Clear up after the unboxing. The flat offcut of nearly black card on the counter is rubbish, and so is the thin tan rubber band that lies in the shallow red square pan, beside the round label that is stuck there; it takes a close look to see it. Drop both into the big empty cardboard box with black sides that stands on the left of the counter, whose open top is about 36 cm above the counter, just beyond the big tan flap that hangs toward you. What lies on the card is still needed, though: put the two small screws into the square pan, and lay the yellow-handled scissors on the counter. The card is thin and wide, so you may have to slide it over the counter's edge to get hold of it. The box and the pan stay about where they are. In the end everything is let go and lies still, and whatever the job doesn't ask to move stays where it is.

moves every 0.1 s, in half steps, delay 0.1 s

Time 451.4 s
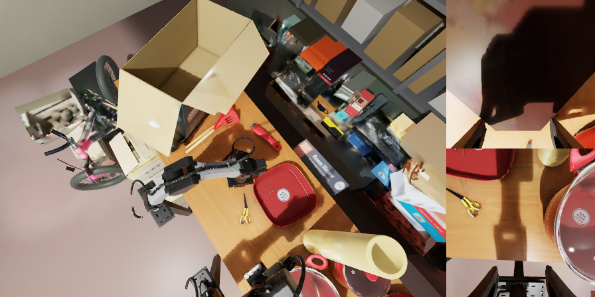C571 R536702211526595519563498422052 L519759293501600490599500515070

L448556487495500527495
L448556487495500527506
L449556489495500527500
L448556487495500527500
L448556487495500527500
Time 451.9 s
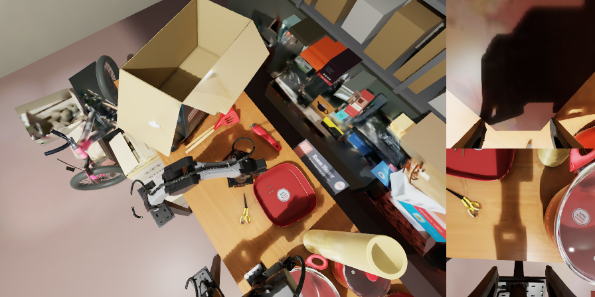C571 R536702211526595519563498422052 L519759293501600490599500515069

L448556487495500527500
L449556489495500527500
L448556487495500527500
L448556487495500527500
L462536492497500519500
L475516495498500512500
L488494498499500507500
L500470500500500500500
L500438500
L504408501503502497500
L503386503515510492500
L497374503526518488500
L492370504537526484500
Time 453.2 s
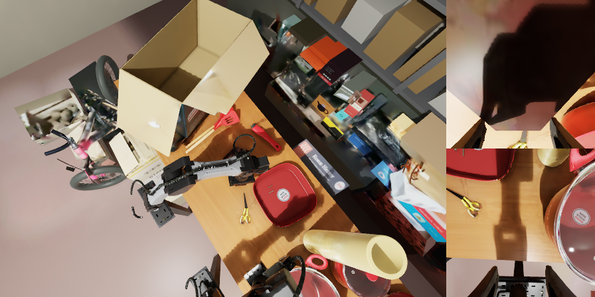C571 R536702211526595519563498422052 L519750294501600491599501515069

L496370505544532482500
L500376506548536480500
L499382510550536482500
L500382516552534482500
L501378517554534480500
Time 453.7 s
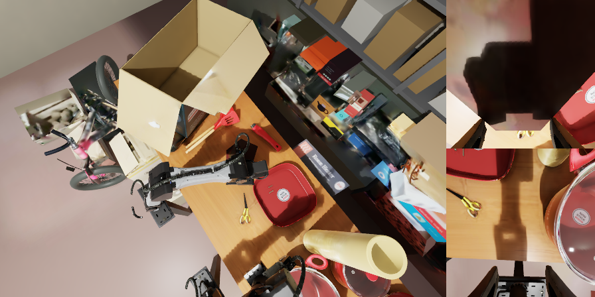C571 R536702211526595519563498422052 L518731294510599512599490496069

L502374520553534477500
L502370520553534477500
L497362529555534476500
L494356535553534474500
L489348541553534474500
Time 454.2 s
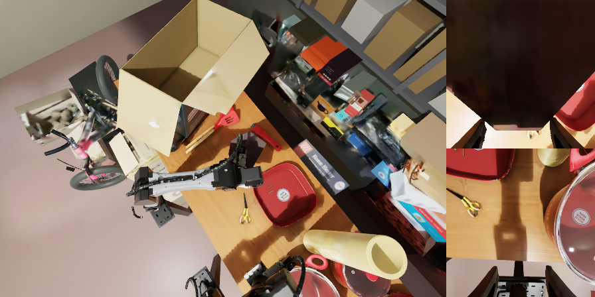C571 R536702211526595519563498422052 L517713296523591534595486472069

L485342545555534473500
L485338548555534473500
L485334548555534473500
L484332550556534471500
L482332553556532471500
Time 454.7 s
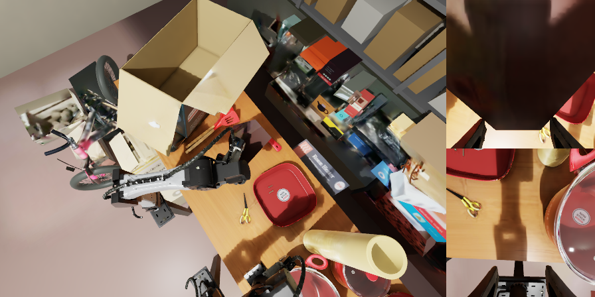C571 R536702211526595519563498422052 L513690302542577548584486448069

L477328554556532471500
L478324557556532471500
L486362541545524475500
L481370547542522475500
L472372558541520477500
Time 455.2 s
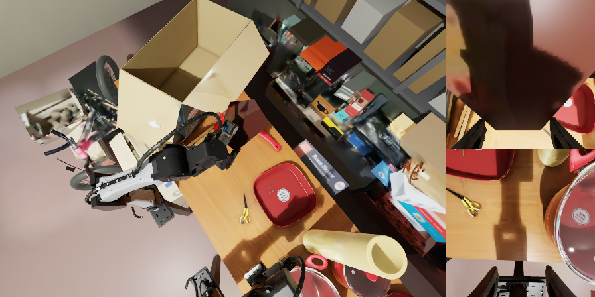C571 R536702211526595519563498422052 L507668313557559557574494433069

L462380575538514477500
L462384570534510476500
L465392560531510476500
L482408537527510478500
L479420540522506480500
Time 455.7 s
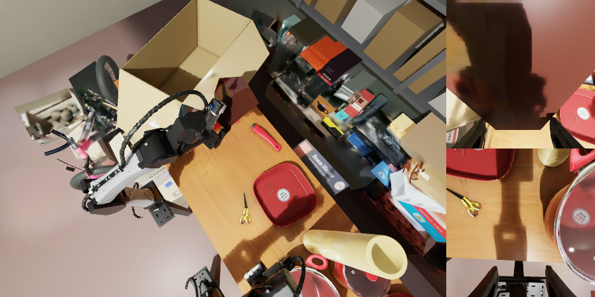C571 R536702211526595519563498422052 L498658329559550563573501432069

L477426546521502481500
L465426562521496478500
L477428549521498481500
L481436550520498483500
L482442555519496484500
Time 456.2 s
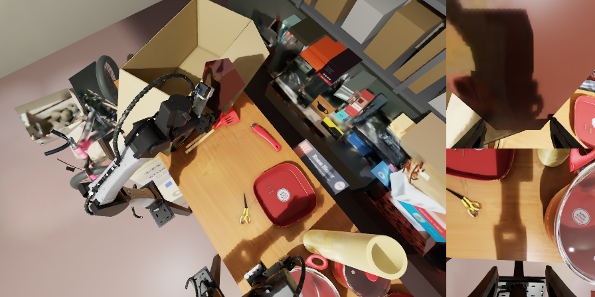C571 R536702211526595519563498422052 L491655340557547568576502435069

L470446572519490484500
L480444554519494484500
L482442553520494486500
L479438558521494484500
L469436573523490485500
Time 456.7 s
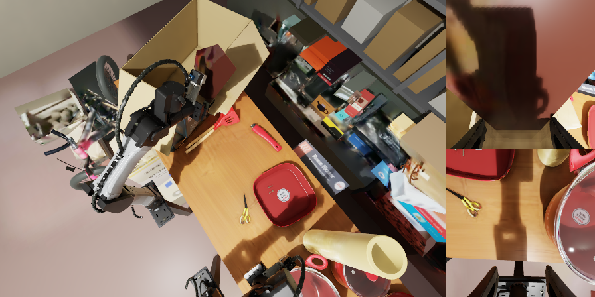C571 R536702211526595519563498422052 L484656353551547572581501442069

L478440557522494487500
L482440555522494487500
L479440558522494487500
L469438573523490488500
L478440557522492490500
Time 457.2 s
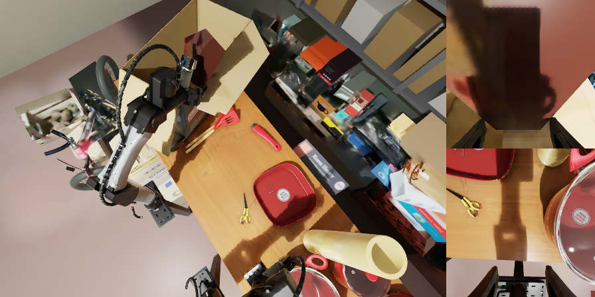C571 R536702211526595519563498422052 L477656366544546577587500450069

L481442557522492490500
L478440560523492491500
L465438575523488491500
L474442559523492491500
L476448559522492493500
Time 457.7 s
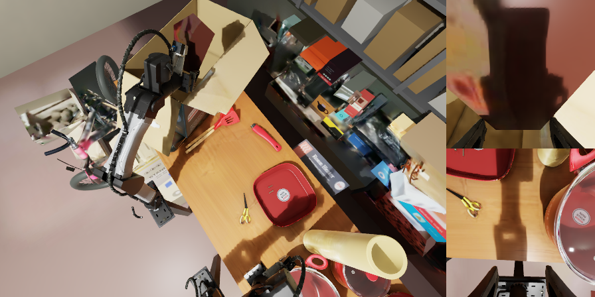C571 R536702211526595519563498422052 L469656379537545582591500459069

L477452561522492493500
L468448575524490494500
L475450560524492494500
L476460559522492495500
L476464559522492495500
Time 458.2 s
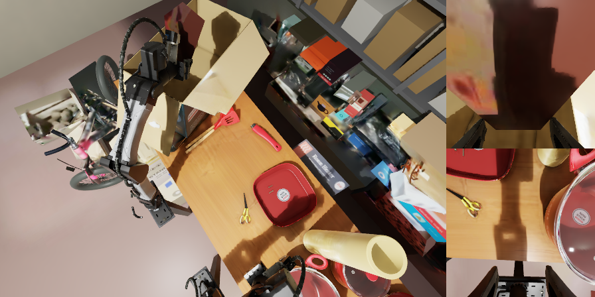C571 R536702211526595519563498422052 L462658392530545584594500467069

L470468572524490494500
L475464560524492494500
L478470560522492495500
L477468561525492495500
L480460554525492495500
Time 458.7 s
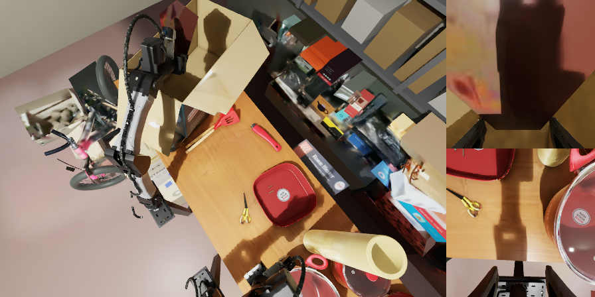C571 R536702211526595519563498422052 L456665403524546586596500473069

L488454539525496495524
L499444520525498495524
L505434510525500495514
L505434507524500497500
L503438505522500495500
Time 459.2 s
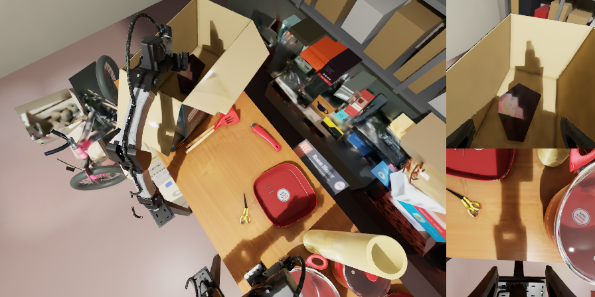C571 R536702211526595519563498422052 L454667408522545587597500476092

L503438505522500495500
L500430487521500497500
L496418471521500497500
L488402443521500497500
L482384416521500497500
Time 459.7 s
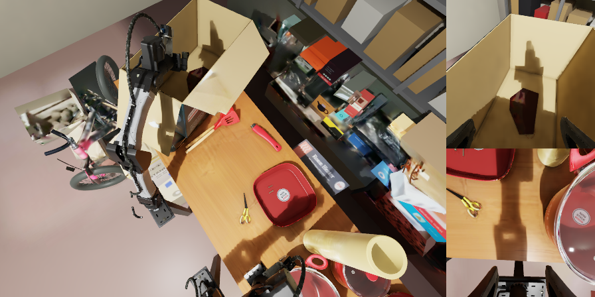C571 R536702211526595519563498422052 L454667407522545587597500476092

L481380408524500497500
L483388415521500497500
L488420446518500497500
L496450473513500498500
L501466490511500499500
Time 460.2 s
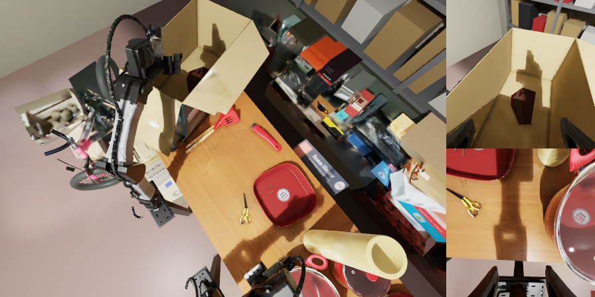C571 R536702211526595519563498422052 L451653394522540589597500476092

L501466493511500499500
L500462494514500499500
L501460496514500499500
L501458496515500497500
L501458496515500497500
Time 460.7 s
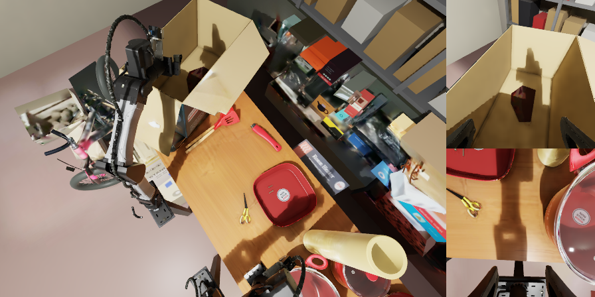C571 R536702211526595519563498422052 L451654393522542588597500476092

L501458496515500497500
L501458496515500497500
L501458496515500497500
L501458496515500497500
L501458496517500499500
L501458496515500497500
L501462496514500499500
L501464493513500498500
L501464493511500499500
L501464493511500499500
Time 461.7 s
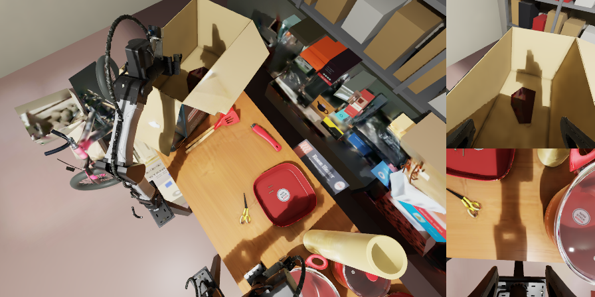C571 R536702211526595519563498422052 L451654394522540589597500476092

L501466493511500499500
L501464493511500499500
L501464493511500499500
L501466493511500499500
L501466493511500499500
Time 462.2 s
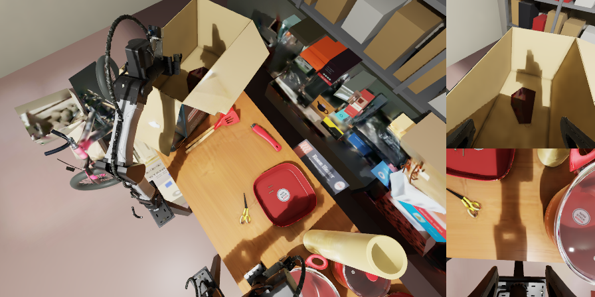C571 R536702211526595519563498422052 L451654394522540589597500476092

L501464493511500499500
L501466493511500499500
L501466493511500499500
L501464493511500499500
L501464493511500499500
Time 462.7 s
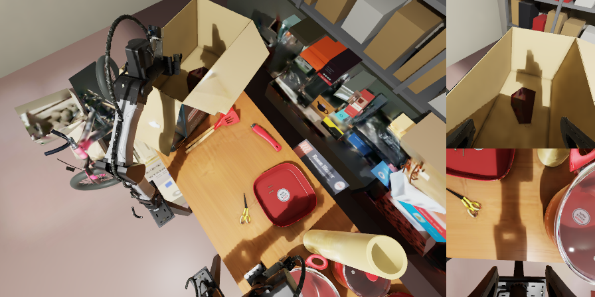C571 R536702211526595519563498422052 L451654394522540589597500476092

L501464493511500499500
L501466493511500499500
L501466493511500499500
L500466494511500499500
L500466494511500499500
L500466494511500499500
L500466494511500499500
done
